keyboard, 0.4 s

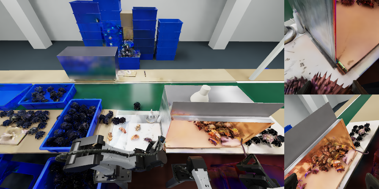R 411 436 81, 67 17 72, 60 45 -66, 93. L 121 715 260, 50 53 68, 80 2 -60, 58. Camera 805, 1 71 71, 100 -1 0

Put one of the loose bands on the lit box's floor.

L> d55 f1 s13 k1 q2 j1 x21
